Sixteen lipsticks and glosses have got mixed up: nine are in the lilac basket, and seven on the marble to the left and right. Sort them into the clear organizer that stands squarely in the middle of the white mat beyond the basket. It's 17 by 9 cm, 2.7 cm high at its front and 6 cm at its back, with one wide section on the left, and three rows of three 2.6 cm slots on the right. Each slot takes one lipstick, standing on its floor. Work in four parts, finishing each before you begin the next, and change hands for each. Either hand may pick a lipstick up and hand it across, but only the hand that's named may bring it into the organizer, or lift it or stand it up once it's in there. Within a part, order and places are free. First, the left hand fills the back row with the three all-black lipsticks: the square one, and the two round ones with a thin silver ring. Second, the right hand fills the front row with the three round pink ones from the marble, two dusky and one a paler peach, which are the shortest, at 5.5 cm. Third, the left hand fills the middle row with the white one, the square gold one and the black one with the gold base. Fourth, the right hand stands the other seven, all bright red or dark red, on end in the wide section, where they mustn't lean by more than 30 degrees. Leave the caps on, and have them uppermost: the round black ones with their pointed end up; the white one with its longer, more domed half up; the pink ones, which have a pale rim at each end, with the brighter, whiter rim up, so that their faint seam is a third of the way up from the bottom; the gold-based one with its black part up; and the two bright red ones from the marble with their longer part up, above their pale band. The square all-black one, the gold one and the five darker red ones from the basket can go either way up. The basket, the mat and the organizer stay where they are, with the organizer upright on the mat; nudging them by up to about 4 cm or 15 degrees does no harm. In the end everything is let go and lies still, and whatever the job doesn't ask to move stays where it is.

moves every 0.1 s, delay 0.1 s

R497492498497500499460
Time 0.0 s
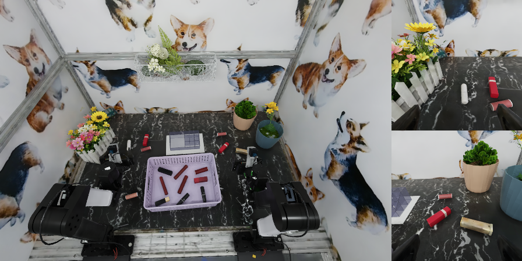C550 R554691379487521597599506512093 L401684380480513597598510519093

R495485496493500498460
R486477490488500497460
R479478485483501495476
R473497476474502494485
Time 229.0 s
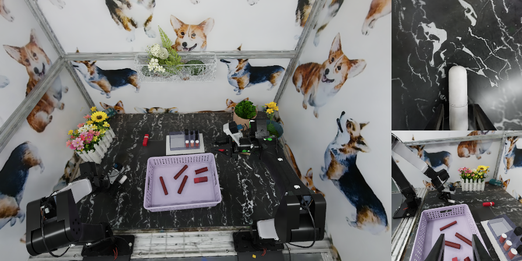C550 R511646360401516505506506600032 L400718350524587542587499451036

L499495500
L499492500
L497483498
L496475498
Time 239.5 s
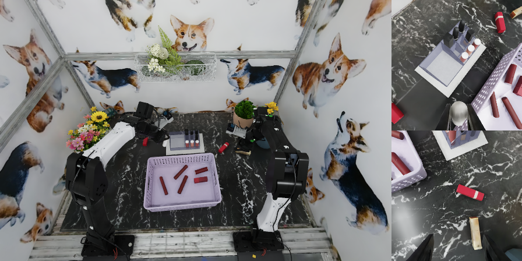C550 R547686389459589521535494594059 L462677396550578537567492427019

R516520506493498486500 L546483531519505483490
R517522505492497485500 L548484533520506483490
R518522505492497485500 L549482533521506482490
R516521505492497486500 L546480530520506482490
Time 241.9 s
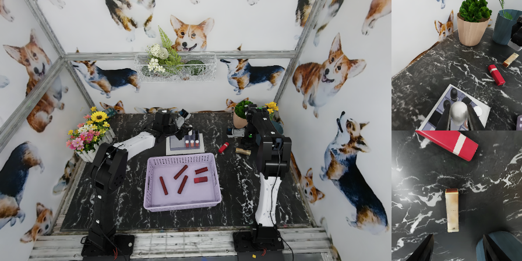C550 R563703400499600503526497596059 L489681414574543552558499418019

R500505496497499499500 L504492502504501498490
R500502498 L501496502
L500498502
L499500501
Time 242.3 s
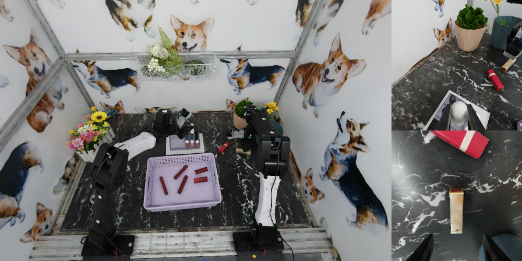C550 R563704399500600500525500597059 L491679414576539552557501418019

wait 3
L499502500
L498503500
L498505500
L499507500499500499490
L499508499
L500508499
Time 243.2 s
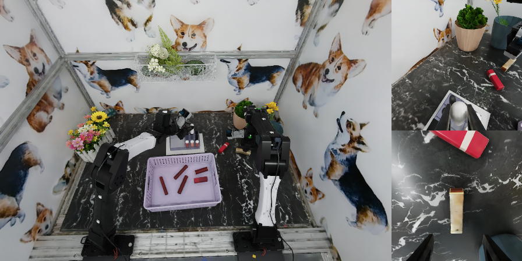C550 R563704399500600500525500597059 L491679414576538552556501417019

L500508499
L500507500
L500508500
L500509500
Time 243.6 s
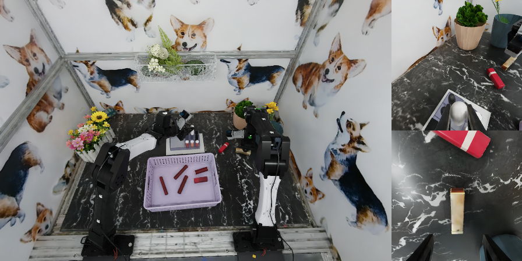C550 R563705399500600500525500597059 L491681414576538552556501417019

L500510499
R500498501 L500510499
R500498501 L500510499
R500498501 L500510500
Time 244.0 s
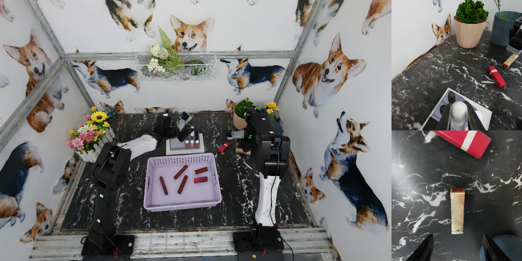C550 R563705399500600499525500597059 L491684414576539552556500417019

R500498501 L500508500
L500508500
L500508499
L499507499
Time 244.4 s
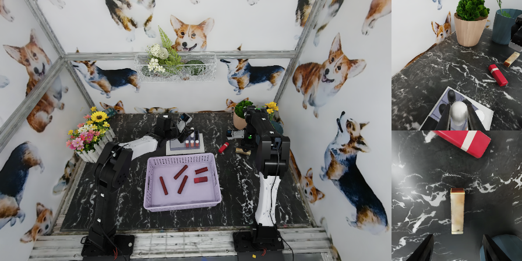C550 R563705399500600499525500597059 L491687414576538552556500417019

L499509499
L500509500
L500509499
L500510499
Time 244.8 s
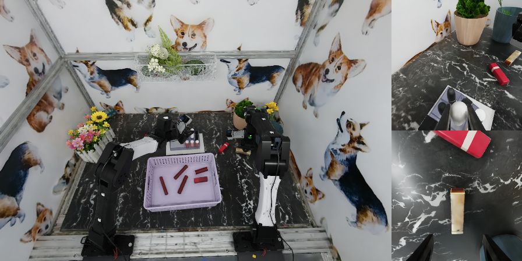C550 R563705399500600499525500597059 L491689414576538552556501417019

L500510499
L500509500
L500509500
L499510500
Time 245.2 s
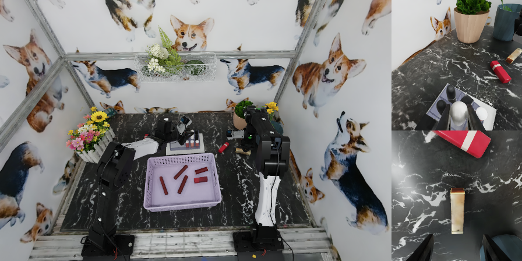C550 R563705399500600499525500597059 L491691414576538552556500417019

L499509499
L500510499
L500510499
L500509499
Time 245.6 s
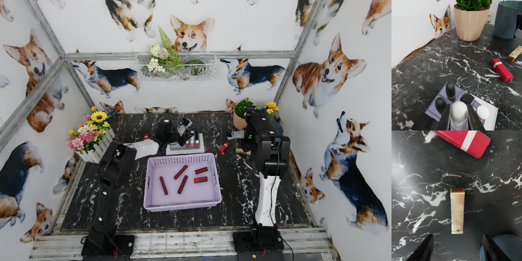C550 R563705399500600500525500597059 L491694414576538552556500417019

L499510499
L499510499
L500508500
L500508500
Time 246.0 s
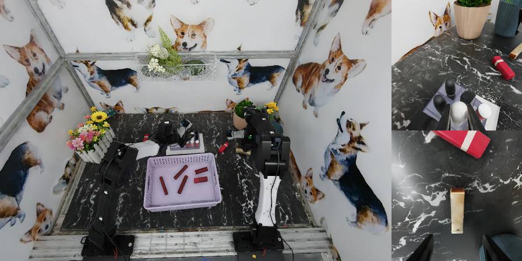C550 R563705399500600500525500597059 L491697414576538552556500417019

L500507499
L500507499
L500507499
L499507499
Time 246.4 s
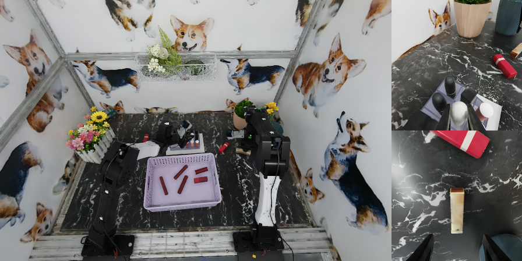C550 R563704399500600500525500597059 L491698414576538552556501417019

L499506499
L499505499
L500503499
L500503499
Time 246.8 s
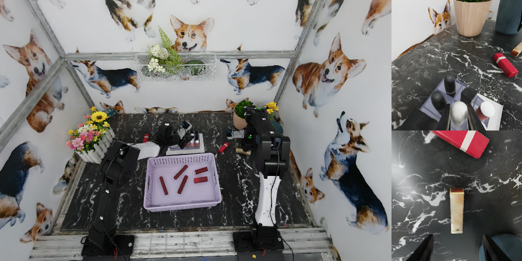C550 R563704399500600500525500597059 L491700414576538552556501417019

L500503499
L499503499
L500503499
L500502499
hold
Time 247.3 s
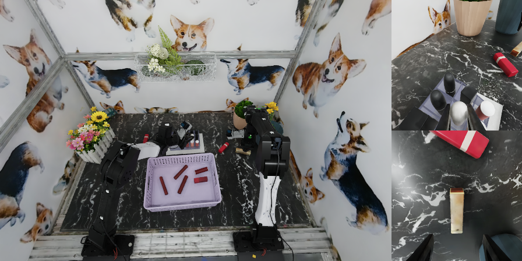C550 R563704399500600500525500597059 L491700414576538552556500417019

hold
hold
hold
R500504500 L500500500501500501514
R500508500 L500500500500500501507
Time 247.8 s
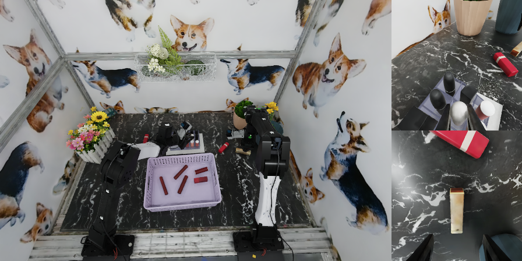C550 R563704399500600500525500597059 L491700414576538552556500417020

R499515500
R500521499
R499526498
R499525499
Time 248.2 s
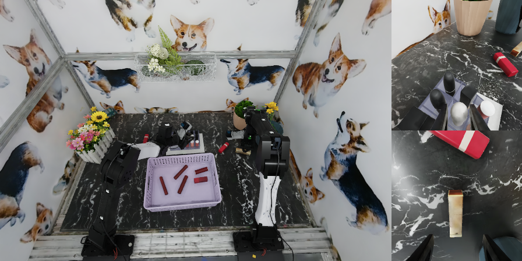C550 R563707399500600501525499597059 L491700414576538552556500417026

R499521499
R499521499
R500522498
R500522496
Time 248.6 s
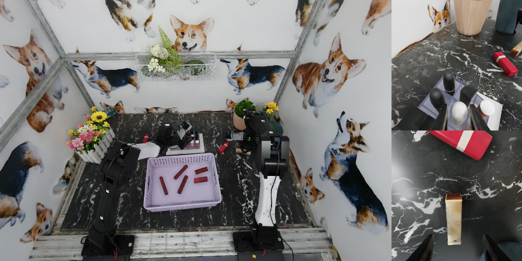C550 R563710400500600503525497597059 L491701414576539552556499417026

R499523495497501500500 L500498501
R499524495496501500500 L500498501
R499523495496501500500 L500497502
R499523495496501500500 L500497502
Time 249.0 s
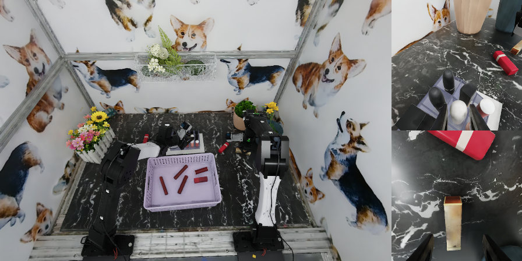C550 R563711400500600504525496597059 L491701414576539551556499417026

R499524494496501500500 L500497502
R499524493495501500500 L500497501
R499522493495501500500 L500497501
R499520494495500500500 L500497501
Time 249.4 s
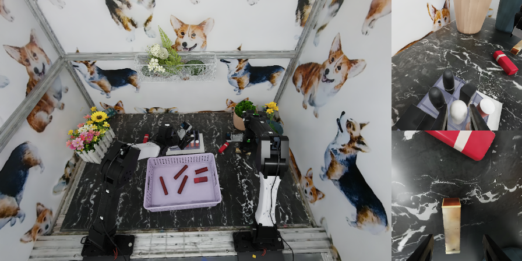C550 R563712401500600504525496597059 L491701414576540551556499417026

R499520493495500500500 L500497501
R499520493495500500500 L500497501
R499519493495500500500 L500497501
R499515495496500500500 L500497501
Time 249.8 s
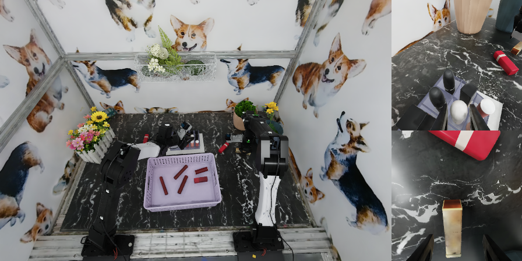C550 R563715400500600503525497597059 L491701414576540552556499417026

R500507498 L500498500
L500498500
L501498500
hold
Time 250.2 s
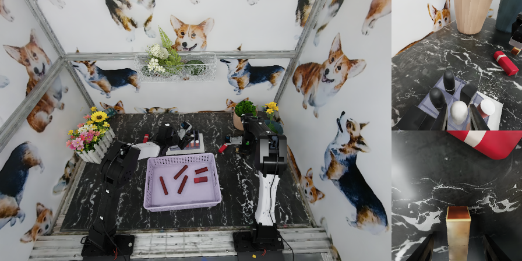C550 R563718399500600500525500597059 L491701414576539552556500417026

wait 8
R500499500500500500460
R500499500500500500460
R500499500500500500471
R500499500500500500490
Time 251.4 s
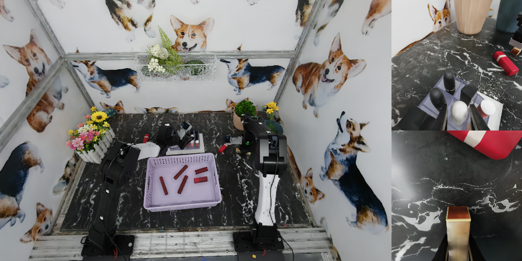C550 R563718399500600500525500597021 L491701414576539552556500417026

R500499500500500500490
R500499500500500500491
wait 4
R500495500 L499497501
R500492500 L499496501
R500483500 L499492500
R500476500 L500490499
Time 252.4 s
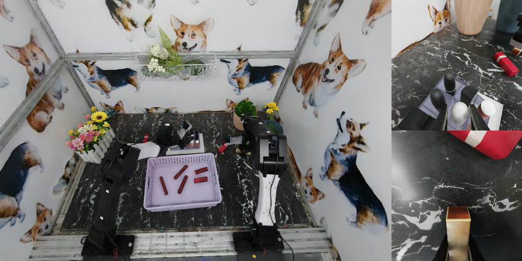C550 R563717399500600500525500597021 L491700414576539552556500417026

R490467500502499507490 L500484499
R480460499503498513490 L500477499
R479464498503498514490 L500480498
R473461499504497517490 L500480495501505497518
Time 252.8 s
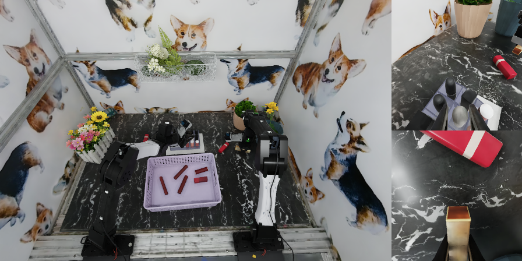C550 R560711399495600500525502597021 L491696415576538552556500417026

R467462498505496520490 L501483492501510494518
R470468498504496518490 L502488491500511494510
R464468498505495520490 L501484490501514491500
R458467500506495522490 L503481489503517489500
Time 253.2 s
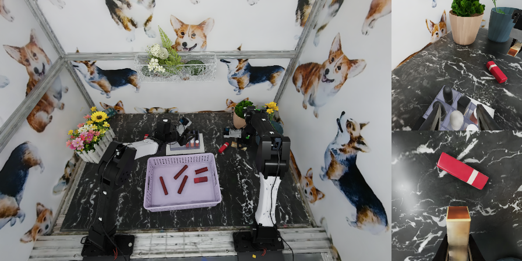C550 R553704399479598501524504597021 L492692414581534548551499414043

R463471500506495520490 L504482489503515490500
R459470501507495522490 L505483487503517489500
R456469501507495523490 L506486484502518488500
R462473501506495520490 L505491485501516489500
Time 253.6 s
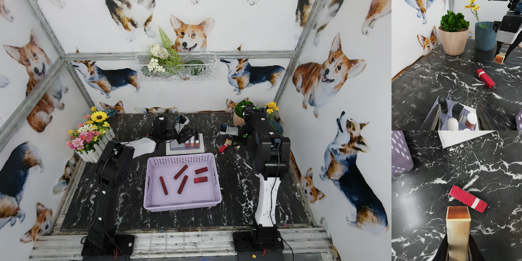C550 R544699399464593503520505598021 L492686412588526540541499409043

R458474501507495522490 L505495484500517489500
R455474501507495524490 L505499483499519489500
R461476501507496521490 L504505485498517491500
R458473503508496522490 L503507484498517491500
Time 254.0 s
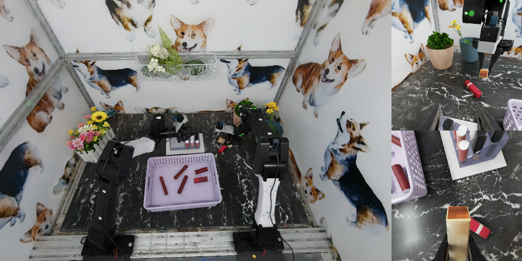C550 R532694398446584503515506599021 L495678408596511525525501403043

R458473503508497522490 L503506483498517491500
R461473503508498521490 L503505484498516492500
R465474503507498520490 L502506485498515493500
R470474504507498518490 L500507487498513494500
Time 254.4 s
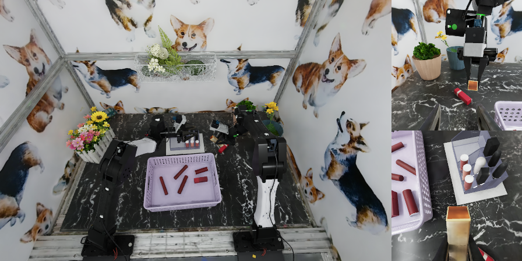C550 R521691398433574503511505599021 L497675404599502511511501401043

R474475504507498517490 L499508490498511495500
R478476503506498515490 L499511492497509496500
R483478502506499512490 L498513494496507498500
R485478502506499511490 L498514496495506499500
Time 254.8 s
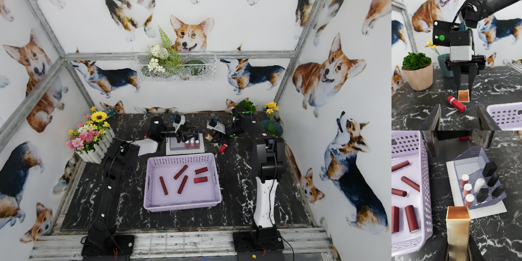C550 R515689399425565504509504599021 L498672401600495500501504400043

R487480501505499510490 L498515497495505499500
R486480501505498510490 L498516498495504499500
R486480501505498509490 L498518498494504500500
R486480500505498509490 L498517499494504500500
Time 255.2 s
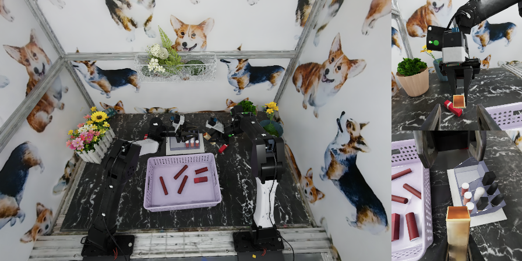C550 R512687399421561504509504600021 L498671399600492495496506400043

R489482500505499508490 L499517500494503500500
R492484500504499507490 L498518501494502501500
R495484500504499506490 L498521502493502502500
R495484500505499505490 L498522502493501502500
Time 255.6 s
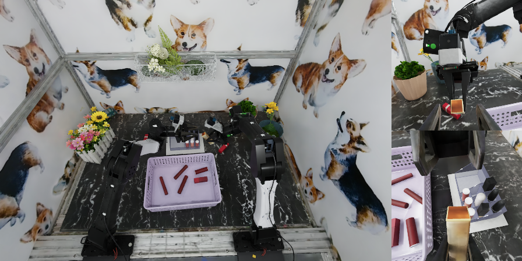C550 R510686399419559504508504600021 L498670398599490492493507400043

R496485500505499505490 L498522503493501502500
R496485500505499505490 L498523503493500503500
R496486500504499504490 L498521503493500503500
R497491501503499503490 L498513503495500502500
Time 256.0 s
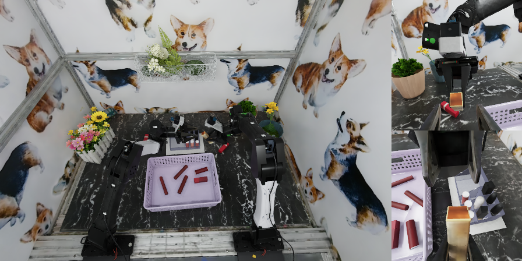C550 R509684399418556505508502600021 L498673398599490492492504400043

R499497500 L499508501497500501500
L500505500
L501503500
hold
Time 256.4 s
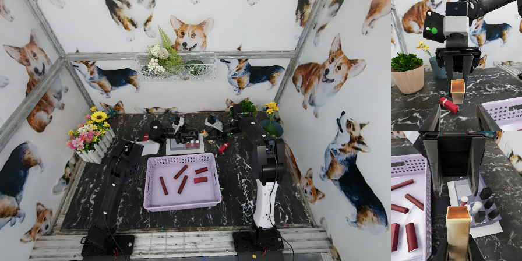C550 R508682399416554506507500600021 L497675399599491492492501400043

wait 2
L504500499
L508500498
L513499498
L515498499
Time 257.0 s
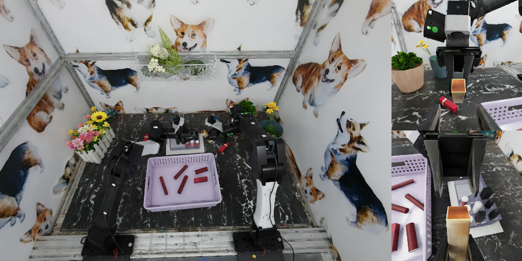C550 R508682399416554506507500600021 L497675399599492492492500400043

L518496499
L519494500503499499500
L515494501504498499500
L512494503504498499500
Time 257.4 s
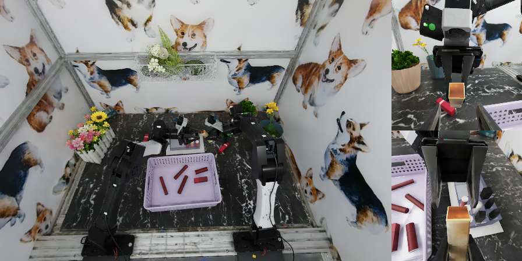C550 R509682399416554506507500600021 L501676398599492491491498400043

L512494503503498499500
L511493503503498499500
L511493502503498499500
L511494501503498499500
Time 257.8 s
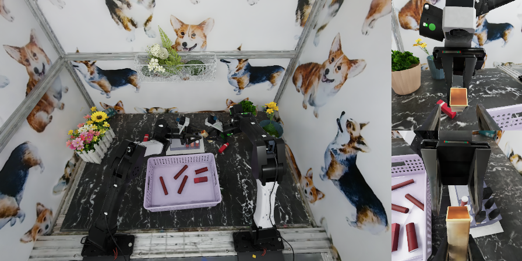C550 R509682399416554506507500600021 L503676398599493492492498400043

L510493501504498499500
L510492501504499498500
L509492501504499498500
L508491501504499498500
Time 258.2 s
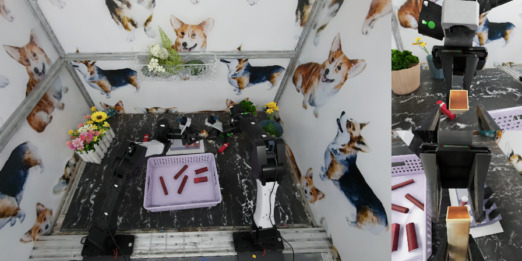C550 R509682399416554506507500600021 L505676398599493492492497400043

L506493501503499499500
L506493501503499499500
L505493501504499498500
L505492501504499498500
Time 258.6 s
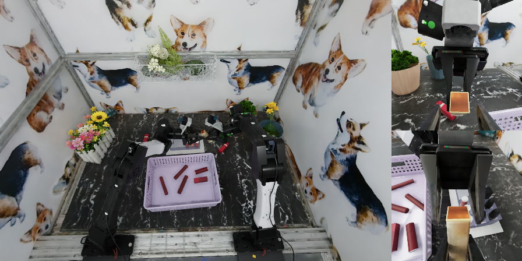C550 R509682399416554506507500600021 L506676399599493492492497400043

L504493500504499498500
L503496500503499499500
L501498500
L500498501
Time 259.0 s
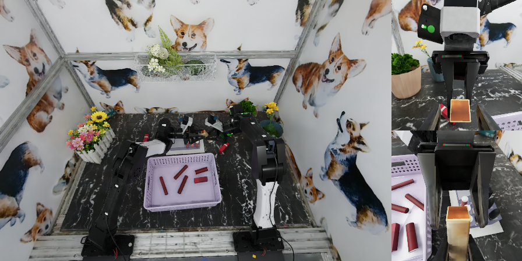C550 R508682399416554506507500600021 L507675399599492493493500400043

L499498500
hold
hold
L499499500500500500468
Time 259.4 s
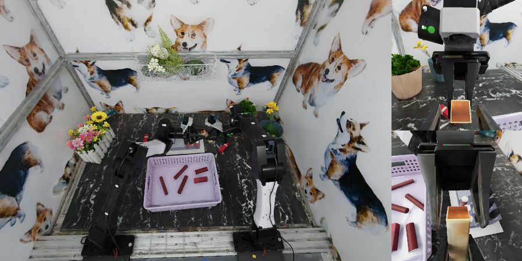C550 R508682399416554506507500600021 L507675399599492493493501400043

L500499500500500500468
L500499500500500500483
L499499501500500500492
L499499501500500500492
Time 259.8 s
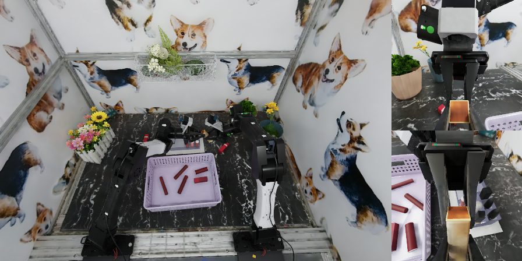C550 R509682399416554506507499600021 L507675399599492493493501400020

L500499500500500500492
L500499500
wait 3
R500500500499500500517
R500500500499500500517
R500500500499500500513
hold
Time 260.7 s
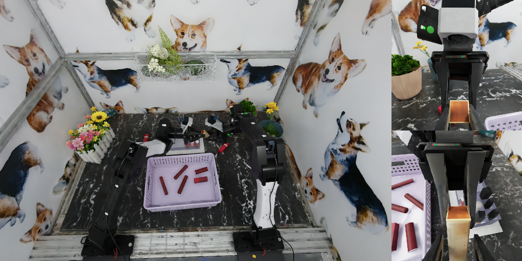C550 R509682399416554506507500600036 L507675399599492493493501400020

hold
hold
hold
R500499502
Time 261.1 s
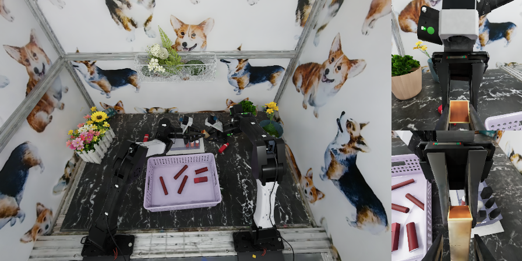C550 R509682399416555506507500600037 L507675399599492493493501400020

R503498502
R507497502
R513495500
R518493499
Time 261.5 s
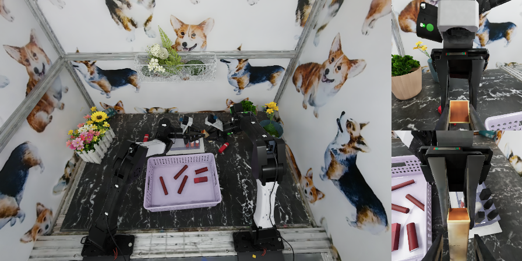C550 R509681399416554506507500600037 L507675399599492493493501400020

R519493497
R517493496
R513490492 L493498505500497503490
R512486490 L486497510500493505490
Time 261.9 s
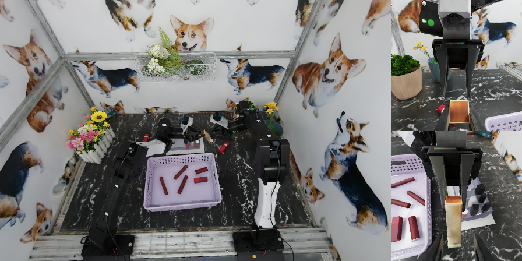C550 R515677399417555508508499600037 L507675399599492493493501400020

R510482487 L478492515500490510490
R509478486 L470484519501487514490
R505473484 L464478522502486518490
R502469482 L462482522502487522490
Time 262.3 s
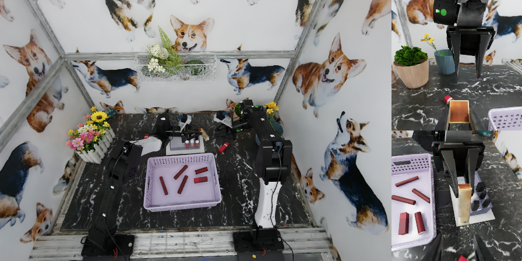C550 R519674398418556506508501600037 L502674403600502501501499400020

R499466481 L465493519500491525490
R498465482502500502500 L468503515498495525490
R498468485502500503500 L472511507495497522490
R498472487502500503500 L476521501494500520490
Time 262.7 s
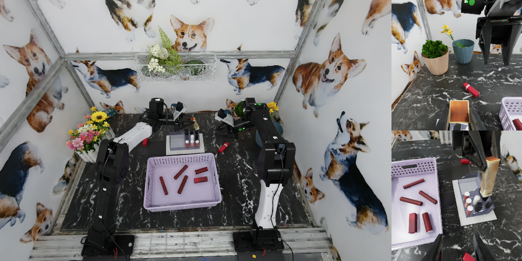C550 R519668394418557505507502600037 L493666412597519513512505401020

R498477489 L481532498492502517490
R498479489 L484536498491502515490
R498480490 L486537497491502513490
R497481491 L488529497492502509490
